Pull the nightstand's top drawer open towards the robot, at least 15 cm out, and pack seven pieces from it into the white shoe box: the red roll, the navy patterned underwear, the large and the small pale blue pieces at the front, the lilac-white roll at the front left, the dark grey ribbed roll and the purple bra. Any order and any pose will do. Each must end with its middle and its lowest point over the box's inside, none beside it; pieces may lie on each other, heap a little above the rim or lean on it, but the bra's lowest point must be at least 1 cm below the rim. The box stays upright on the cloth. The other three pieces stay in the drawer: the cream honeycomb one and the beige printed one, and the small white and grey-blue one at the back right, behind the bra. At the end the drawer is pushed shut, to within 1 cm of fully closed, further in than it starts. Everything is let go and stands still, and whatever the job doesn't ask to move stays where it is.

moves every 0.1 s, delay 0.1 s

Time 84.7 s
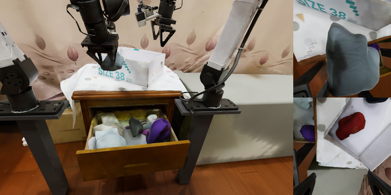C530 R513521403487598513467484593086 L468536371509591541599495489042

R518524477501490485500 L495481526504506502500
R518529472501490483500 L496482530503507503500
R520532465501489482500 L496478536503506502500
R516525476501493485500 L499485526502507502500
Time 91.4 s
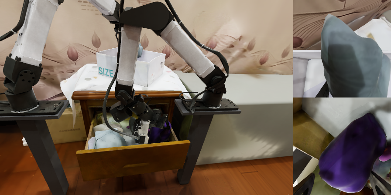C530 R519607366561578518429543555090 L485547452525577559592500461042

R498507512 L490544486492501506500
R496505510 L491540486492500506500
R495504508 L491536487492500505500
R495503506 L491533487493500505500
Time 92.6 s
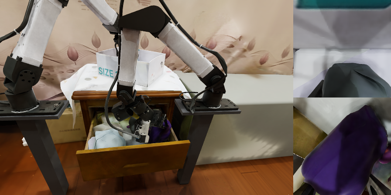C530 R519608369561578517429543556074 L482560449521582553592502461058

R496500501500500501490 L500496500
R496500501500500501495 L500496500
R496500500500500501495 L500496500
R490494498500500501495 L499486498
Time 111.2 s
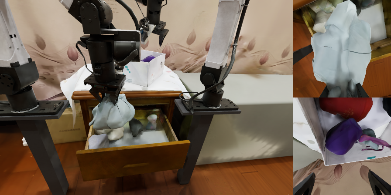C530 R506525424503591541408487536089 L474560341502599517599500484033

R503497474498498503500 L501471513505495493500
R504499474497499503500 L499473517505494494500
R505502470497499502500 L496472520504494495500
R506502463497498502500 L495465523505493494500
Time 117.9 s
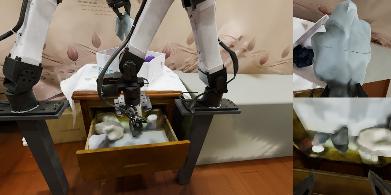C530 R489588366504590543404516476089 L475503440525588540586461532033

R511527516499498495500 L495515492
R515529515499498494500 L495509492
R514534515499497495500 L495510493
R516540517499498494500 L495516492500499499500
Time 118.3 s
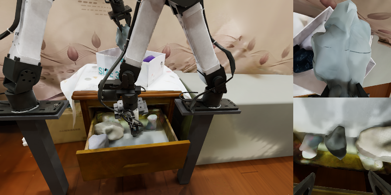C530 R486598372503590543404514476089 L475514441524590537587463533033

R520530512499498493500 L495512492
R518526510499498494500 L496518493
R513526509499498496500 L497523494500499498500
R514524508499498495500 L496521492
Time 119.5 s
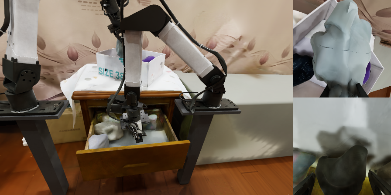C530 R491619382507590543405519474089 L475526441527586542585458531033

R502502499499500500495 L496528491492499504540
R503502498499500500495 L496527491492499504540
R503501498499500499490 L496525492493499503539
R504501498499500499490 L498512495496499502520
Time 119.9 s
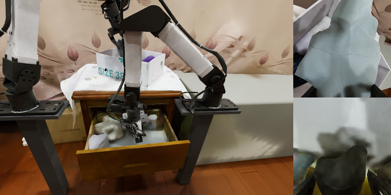C530 R491619382506590543405519474083 L474531440526589538586461532077

R503501498499500499490 L499504497498499501509
R503501498499500499490 L499501498
R503501498499500499490
R502501498499500500490
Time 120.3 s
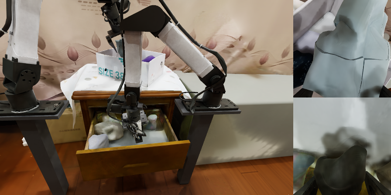C530 R491619382506590542405519474072 L474533439525590536586463534091

R502501499500500500495
R503501499500500499495
R503491494500500499495 L500495500
R502481490500500500505 L499490499
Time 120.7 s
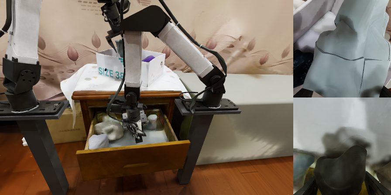C530 R491619382507590542405519474072 L474533438524590536586463534091

R500468485 L500485500
R492457481501500504500 L501481502
R483453481501501507500 L502479503503500498500
R485453482501502507500 L503476505505500497500
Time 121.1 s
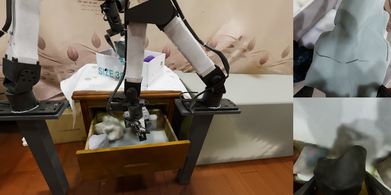C530 R493610377511590541407524472072 L473531437523592533587466535091

R488453482501502506500 L503473506505500497500
R489454482501502506500 L503470506505500497500
R487462485501502507500 L504471507506500497500
R486467487501502508500 L504475506505500497500
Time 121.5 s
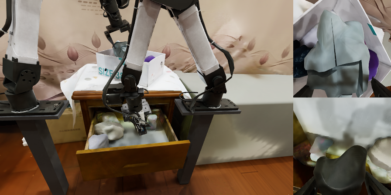C530 R494599373512590542407525473072 L473527437523591534587465535091

R486469488501502508500 L503478505505500498500
R484469488500502508500 L503478506505500497500
R482472489500502508500 L503480505504500498500
R482475490500501508500 L503481504504501498500
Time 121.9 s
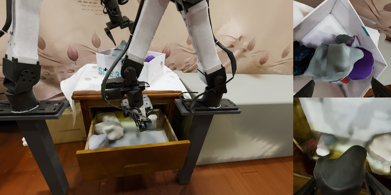C530 R494591370513590542407525474072 L473523437524591535586464535091

R483478491501501508500 L503483505504501498500
R484479492501501507500 L503485505504501498500
R484479492500501508500 L503485504504501498500
R484479493500501508500 L502485504504501498500
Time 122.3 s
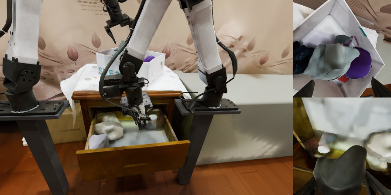C530 R494589368513590542407525474072 L473522438524590535586463535091

R484479492500501508500 L502484504504501498500
R485482493500500507500 L503485504504501498500
R485485494500500507500 L502486504504501498500
R485486495500500507500 L502488504503501498500
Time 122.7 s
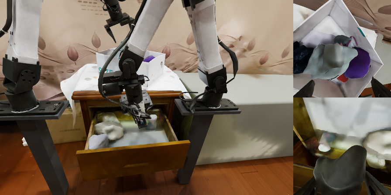C530 R493586367512590542407525474072 L473521438524590536586463535091

R485487495501500507500 L502488503503501498500
R485487496501500507500 L502488504503501498500
R486487496501500507500 L502490503503501499500
R488489498501501506500 L501493502
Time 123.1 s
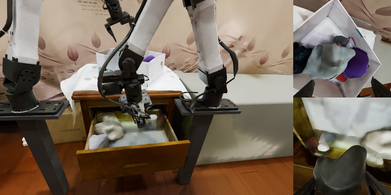C530 R492585366510590541406523474072 L474519438525589537586462534091

R493493499501501503500 L500496500
R497497500 L500497500
L500497500
L500497500
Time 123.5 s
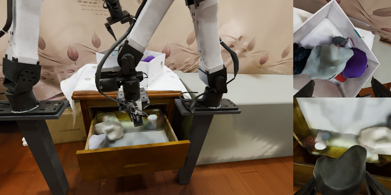C530 R490583366507591542405519475072 L474518439526589538586461533091

hold
hold
hold
hold
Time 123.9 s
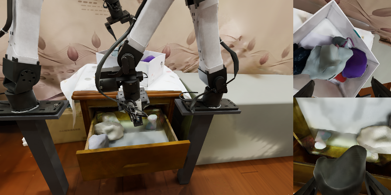C530 R489583366507590542405519475072 L474518439526589538586461533092

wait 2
R507490497499503504500 L492500487501501502500
R513480494498506507500 L485502474502503505500
R519472492497509510500 L479503463503505507500
R518484494498507506500 L485499475505504505500
R521487494497508505500 L486502474504504506500
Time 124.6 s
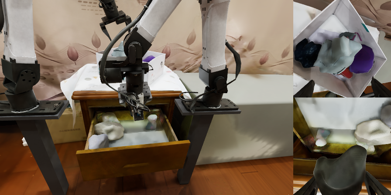C530 R491573364499591541402508480072 L468518430523589538589464530092

R525486495497510505500 L484509470503505508500
R528479494496511507500 L480513462502505510500
R519487495496509506500 L486507474503504507500
R519488496496509505500 L486507475503504507496
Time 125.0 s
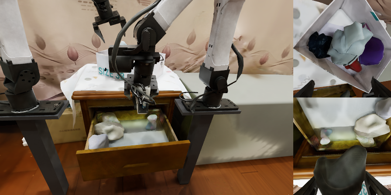C530 R495565362493591540401498488072 L463520420519590539592470525092

R523486497495510503500 L484511470503504509500
R526480497495512505500 L481515463502505510500
R517488497495509505500 L486509474502504508500
R517489499496510505500 L485511475502503508500
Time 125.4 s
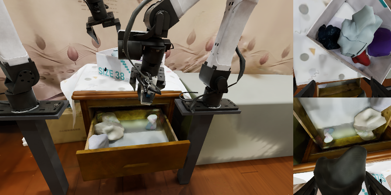C530 R500556362490592538401490497072 L459521410515590540595475520088

R521487501496510503500 L483518469500504510500
R522480502495512505500 L480521461499504512500
R514488500495509504500 L484515473500503509500
R510486502495510505500 L485516474501502509500
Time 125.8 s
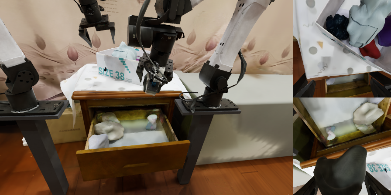C530 R506549363488592537401485506072 L455525400510591539597483514088

R510482505495511504500 L484521469500502511500
R509473508494513507500 L482524462499503512500
R502480506495510507500 L486517475500500509500
R502481508495510506500 L487519476500499509495
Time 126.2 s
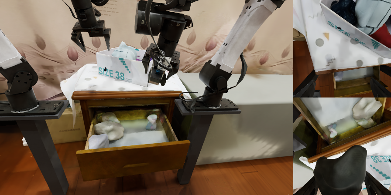C530 R510543365488592536403481514072 L452529391505592538599491509088

R505480512495512504500 L488525472500499510495
R505474515494514506500 L487530465499500512500
R501482509495510506500 L488521476500498509500
R500484511495509505500 L491522478500497509500
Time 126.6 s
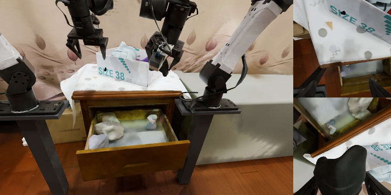C530 R512534370485592535407475527072 L451536380498593537600501504083

R501483516495511504500 L493526475500498509500
R500477521495512505500 L493533469498499512500
R498484513496507504500 L492526479499497510500
R496486515496507503500 L495528481499497510500
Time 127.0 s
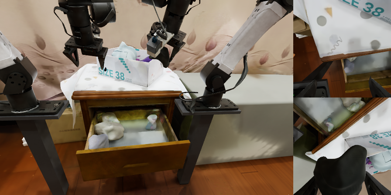C530 R512527376485592535413471540072 L451543371491593535600509501083

R496486519495508502500 L498531478499498511500
R493483525495510503500 L500538473498499514500
R494491516496506501500 L497529481499497510500
R492493517495506501500 L501528483499497509500
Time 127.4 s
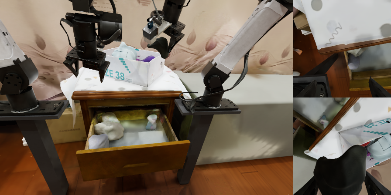C530 R512521383485592535420468550072 L452552364481593533598521498083

R490493521495508501500 L506531481499498509500
R487490527495510502500 L510538476497499512500
R491495518496506501500 L506527482498498508500
R489496519496507501500 L510525483497497507500
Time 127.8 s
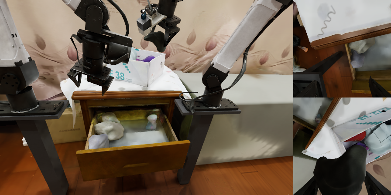C530 R509517390487593535427467560072 L454562358470590531594533495083

R486496522495509501500 L518526482496498506500
R483495529495512502500 L520534478495499510500
R488500520496508501500 L512525483496499507500
R487501520496510502500 L513525483496498507500
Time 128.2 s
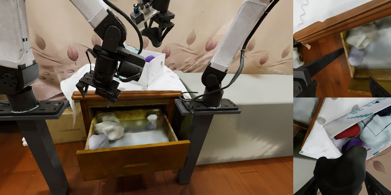C530 R506514397489593535432467566072 L460569353464589528592540493083

R484500523496512502500 L517527482495498508500
R482500528496514502500 L519532480494499511500
R486503521496512502500 L509525483495499509500
R488504518497511502500 L506520485496498508500
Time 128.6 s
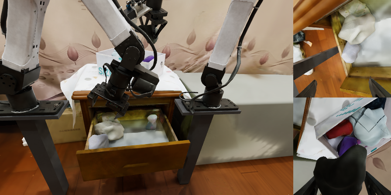C530 R501513404491593535440467573072 L467578349457587524588546490083

R489503516497510502500 L506517487496498508500
R489504516497510501500 L506518488497498508500
R491506515497509501500 L502516489497499508500
R493506513498508501500 L500514490497499507500
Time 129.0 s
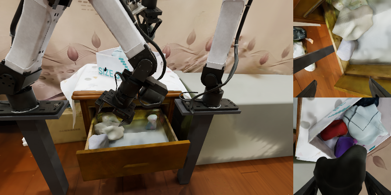C530 R497512408493594534446467578072 L472583346452585520585551489083

R494505512498507500500 L499512491498499506500
R495505512498506500500 L498512491498499506500
R495506512499506500500 L497511492498500506500
R496506512499506500500 L497511492498500506500
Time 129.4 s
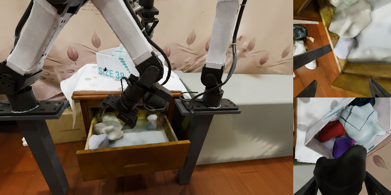C530 R495512410493594534450467580072 L474586344449584518584553488083

R496506512499506500500 L496511492498500506500
R497506511499505500500 L495509493499500505500
R499506509498504499500 L493507494499500505500
R500506507498503499500 L492506495499500504500
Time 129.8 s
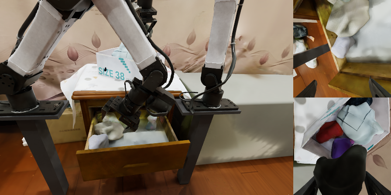C530 R494512411494594534453467582072 L475587343448583517583555488083

R500506507499503499500 L492506496500500504500
R500506507499503499500 L491506496500500504500
R500506507499503499500 L492506496500500504500
R500506505 L492505497500500504500
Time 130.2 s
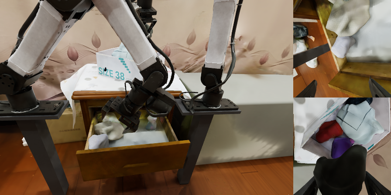C530 R494513412495594534454468583072 L475588343447583517582556487083

R500503503 L494503498
L496501499
L497500500
L498500500
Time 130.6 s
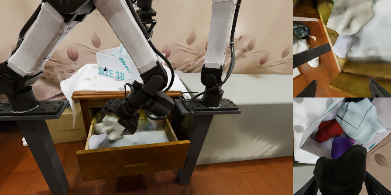C530 R494513413496594534455468583072 L474588342445582517581557487083

L498500500
L498500500
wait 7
R500508500497500499500 L498503501496506500500
R500516501495499498500 L495507503491513499500
R500523501494499497500 L495509504487519499500
R502528498492498495500 L498507505485523498500
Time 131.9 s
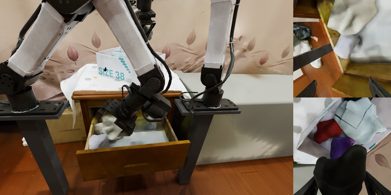C530 R494516415496594533456469584072 L470591342444581517578559478083

R503531495491497494500 L501505506484524497500
R503531495490497494500 L503504507484524496500
R503531495491496494500 L504502508484524495500
R503531495491496494500 L505501508484524494500
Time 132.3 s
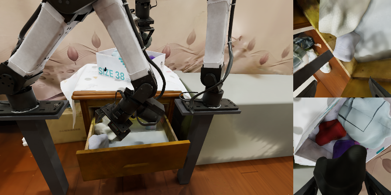C530 R494523416501596527456476586072 L466595342446582517568555452083

R503531494491497494500 L506501508484525494500
R503531493492497494500 L506502508483525494500
R503530493492497494500 L504504509483525494500
R504530493492497494500 L503506509483524494500
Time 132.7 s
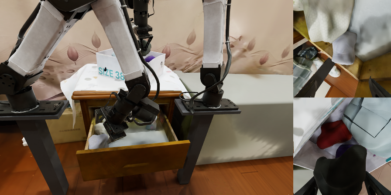C530 R494531416505598521454483587072 L464599342450585515555545430083

R504528493493498495500 L499515508486520495500
R505526492494498495500 L496523508489516495500
R505520492494498496500 L495523507492512496500
R505516493495498497500 L489526506495508499500
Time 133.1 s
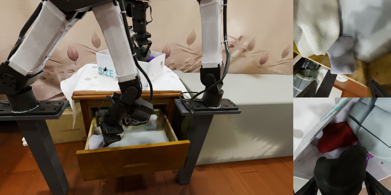C530 R494537416508598518454488588072 L461605343456589513544535417083

R504514493496497498500 L488529506497505499500
R505513493496497497500 L489529506498503499500
R505512492496497497500 L490527506
R504511492496497497500 L495519506
